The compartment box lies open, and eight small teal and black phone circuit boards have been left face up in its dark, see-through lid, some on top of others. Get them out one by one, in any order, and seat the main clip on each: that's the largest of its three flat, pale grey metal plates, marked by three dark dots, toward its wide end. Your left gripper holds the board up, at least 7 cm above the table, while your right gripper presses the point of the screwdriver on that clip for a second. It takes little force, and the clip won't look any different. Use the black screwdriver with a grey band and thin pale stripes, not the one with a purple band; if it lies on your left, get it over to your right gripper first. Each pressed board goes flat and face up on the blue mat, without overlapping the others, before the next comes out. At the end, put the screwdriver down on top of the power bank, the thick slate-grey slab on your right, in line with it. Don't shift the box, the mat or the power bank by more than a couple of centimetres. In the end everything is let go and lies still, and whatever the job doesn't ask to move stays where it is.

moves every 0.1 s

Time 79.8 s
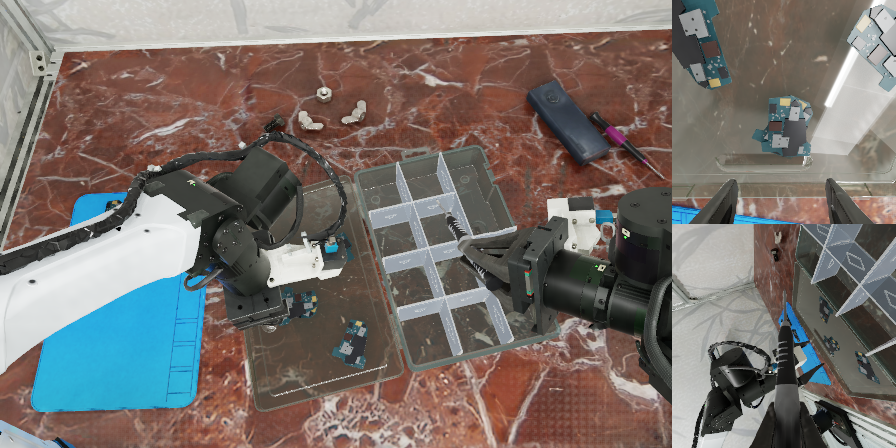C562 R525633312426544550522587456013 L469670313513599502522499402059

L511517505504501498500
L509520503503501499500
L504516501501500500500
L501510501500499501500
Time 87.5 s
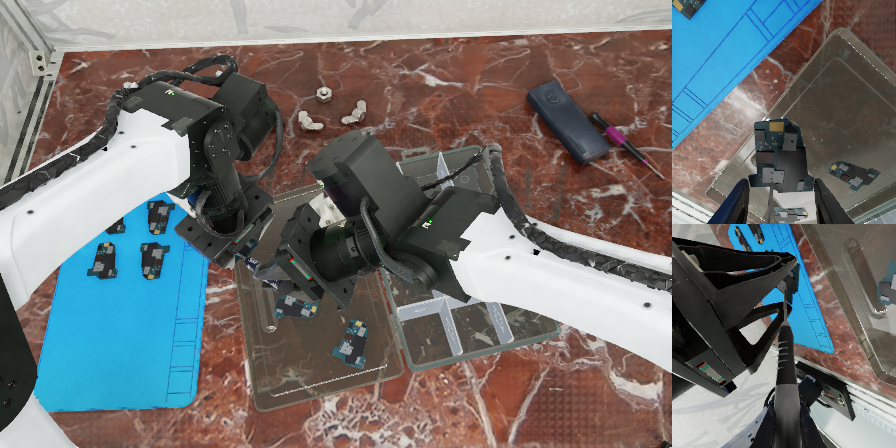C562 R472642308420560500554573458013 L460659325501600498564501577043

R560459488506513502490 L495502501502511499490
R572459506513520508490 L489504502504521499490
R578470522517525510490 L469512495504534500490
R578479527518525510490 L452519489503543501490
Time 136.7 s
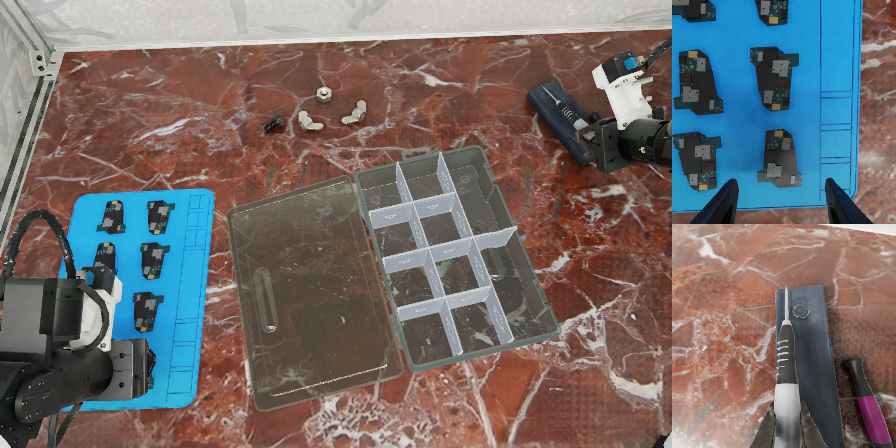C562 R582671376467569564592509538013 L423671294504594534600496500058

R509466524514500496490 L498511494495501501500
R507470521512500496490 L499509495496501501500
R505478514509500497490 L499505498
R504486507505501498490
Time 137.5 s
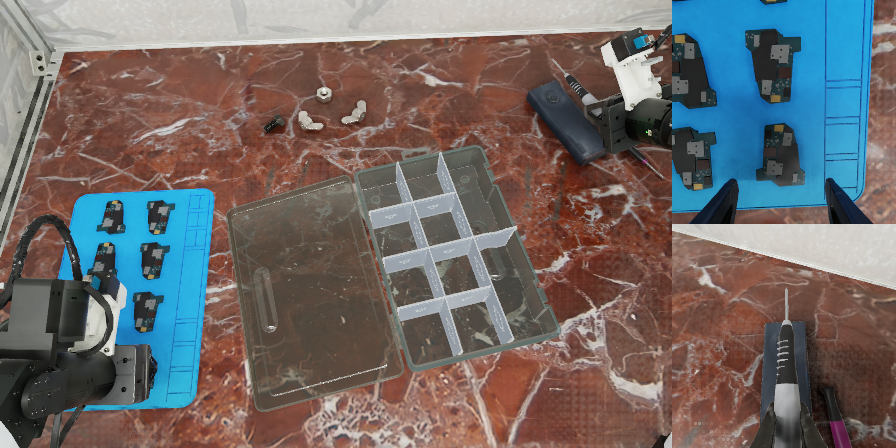C562 R584664381469563571592501538013 L423673293504595530600497499058

R501496499
R501499499
hold
R500503499
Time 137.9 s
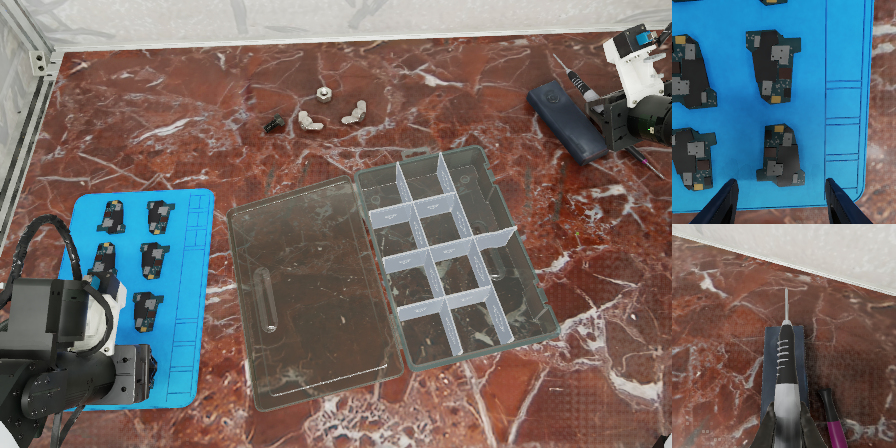C562 R584663382470562572592501538013 L423673293503595530600497499058

R500503499
R500503499
R500502499
R500502499
R500503499
R500502499
R500502499
R499505501501499500490 L500493500
R499508504503498499490 L500487500
R499519504503498499490 L500474497499500500500
R498532502 L500462497498500500500
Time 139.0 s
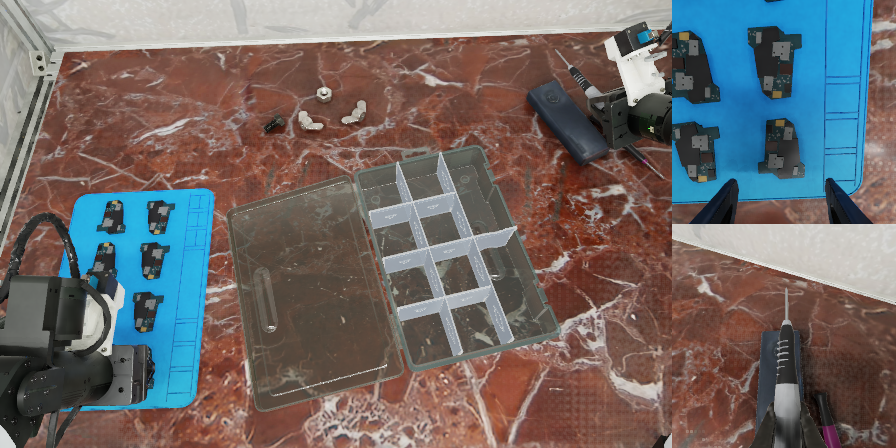C562 R585662383471560574592498538013 L423670292503596529600497499058

R498539498498498501490 L500462500499500500500
R497541495495498501490 L500471499499500500500
R497531495495498501490 L500486496
R497522496497498501490 L500492495
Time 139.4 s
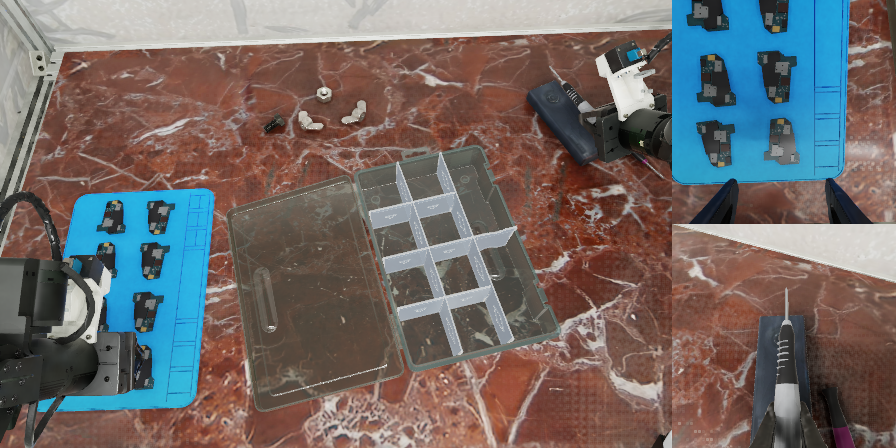C562 R584669382470562573592500538013 L423662293503595530600497500058

R497519497497498501516 L500494497
R497519496497498501516 L501493500
R497519496497498501513 L501493501
R497519496497498501500 L501492502
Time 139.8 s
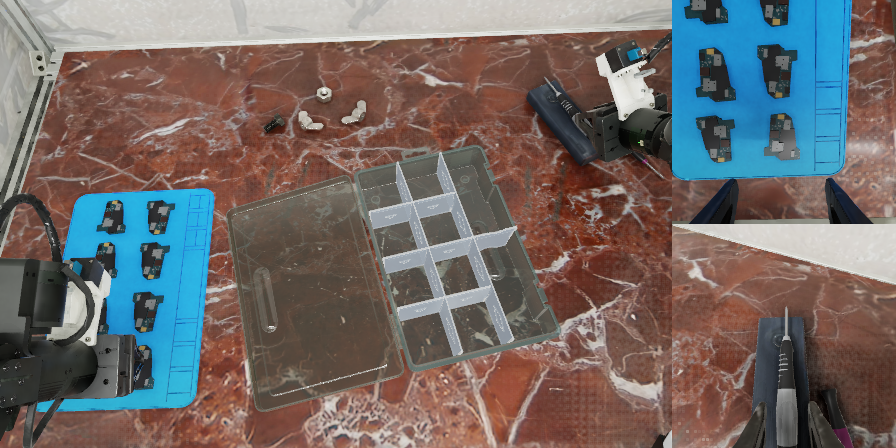C562 R585669382470561573592499538027 L423662292503596529600497500058

R497519496497498501500 L501493502
R497520495496498501500 L501496501
R497518495496499501500
R498511496
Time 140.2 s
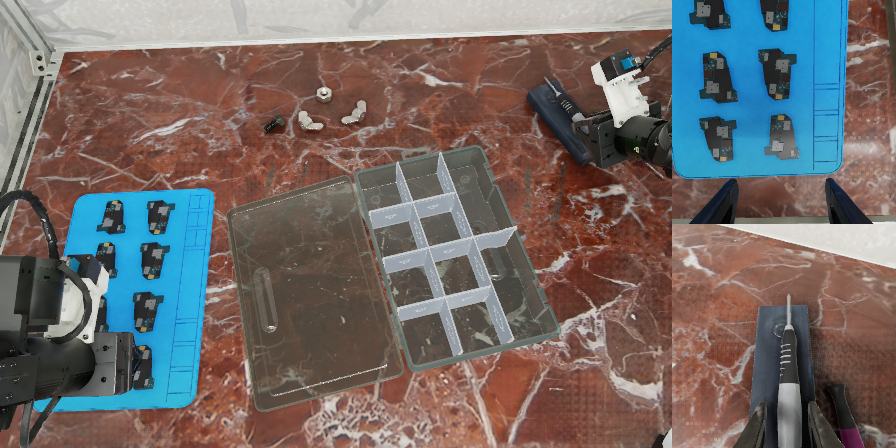C562 R584674381470563571592500539027 L423661292503596529600497500059

R498503498
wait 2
R499493500
R499487500
R501473492499499501500
R503459484498499501500
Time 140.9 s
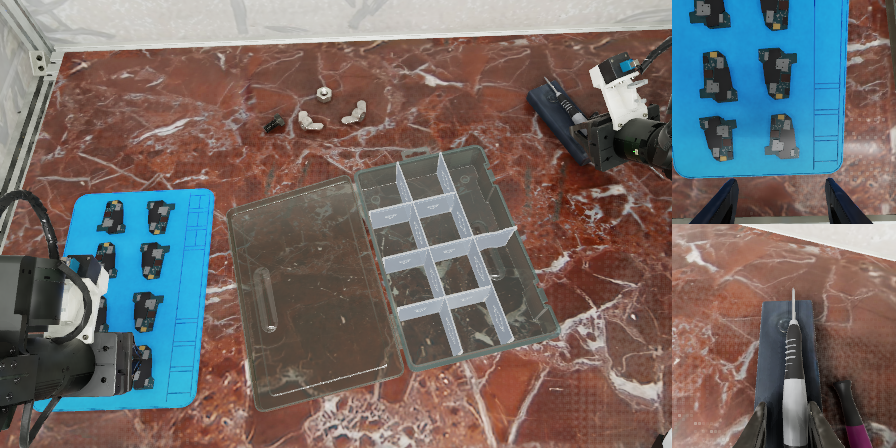C562 R584673380468564570592502540027 L423661292503596529600497500059

R506449479
R508444478500499501500
R507455483501500500500
R505469488501500500500
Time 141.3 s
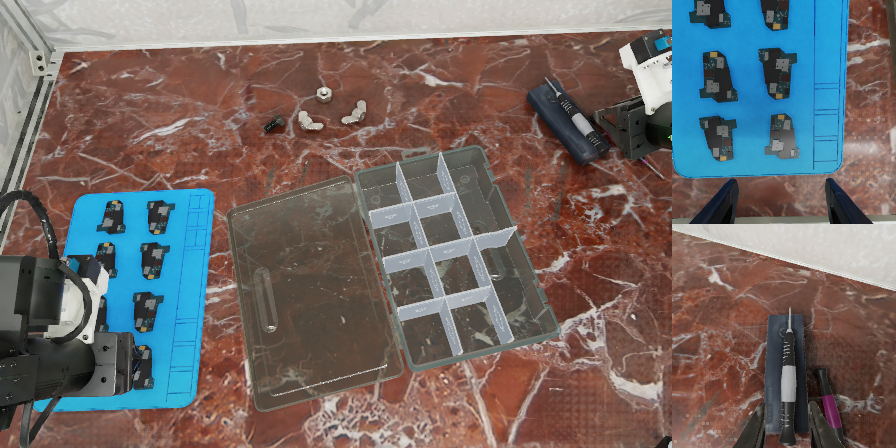C562 R587659376469563571592502539027 L423661292503596529600497500059

R502483493
R500488495
R499488497
R500487497
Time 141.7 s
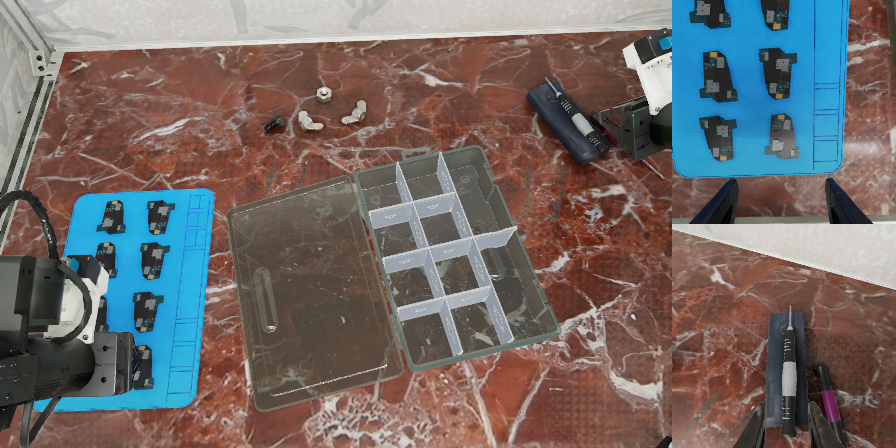C562 R587659375468563570592502540027 L423661292503596529600497500059

R500487498
R500486498
R500487499
R500490500
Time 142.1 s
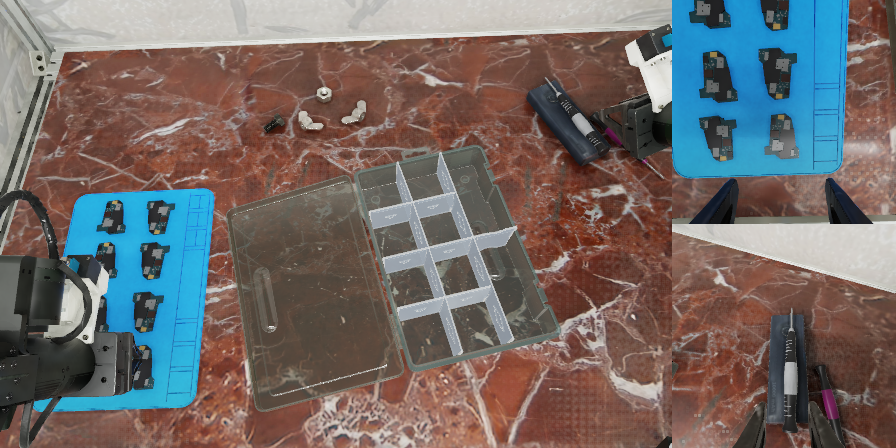C562 R587656374468563571592502540027 L423661292503596529600497500059

R500495500
hold
hold
hold
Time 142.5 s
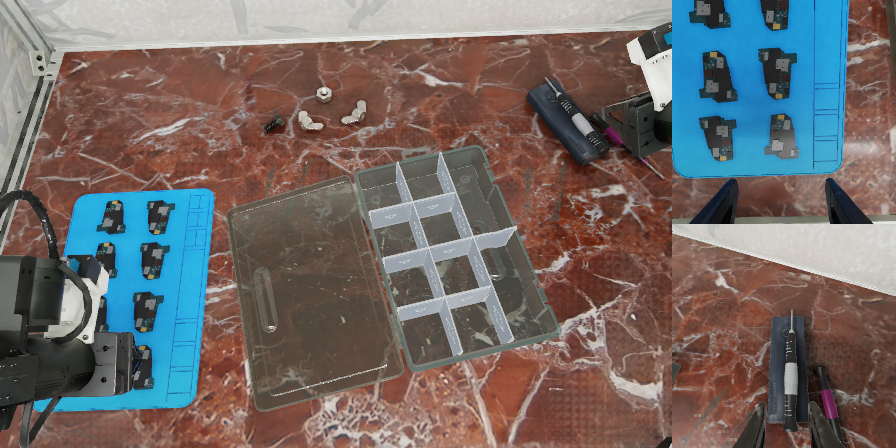C562 R587655374468563571592502540027 L423661292503596529600497500059

hold
hold
hold
hold
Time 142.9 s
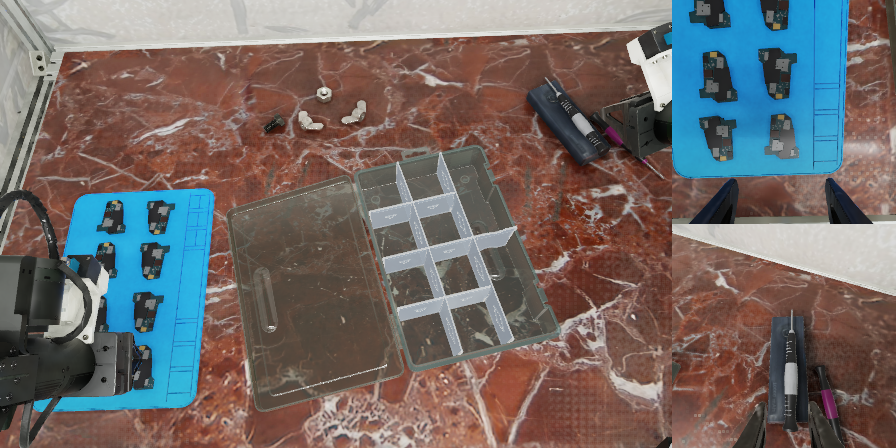C562 R587655374468563571592502540027 L423661292503596529600497500059

hold
hold
hold
hold
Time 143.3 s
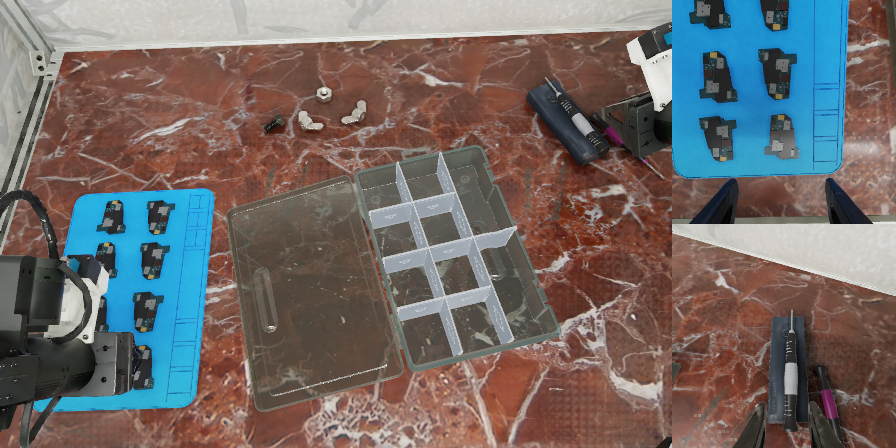C562 R587655374468563571592502540027 L423661292503596529600497500059

hold
hold
hold
hold
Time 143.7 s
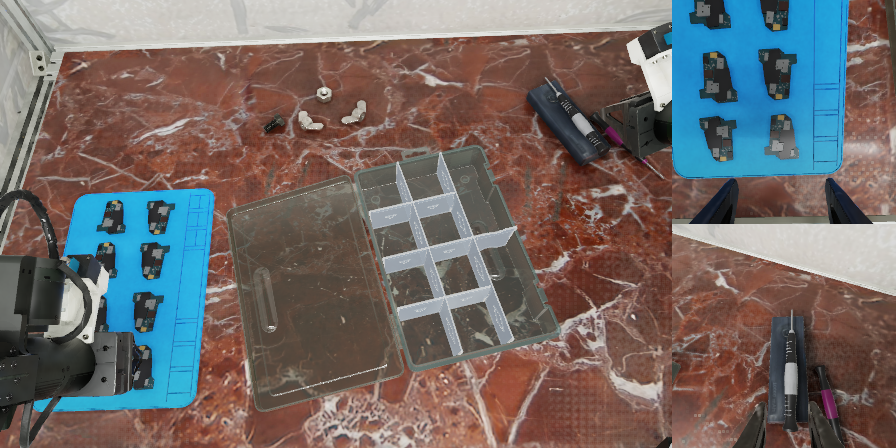C562 R587655374468563571592502540027 L423661292503596530600497500059

done
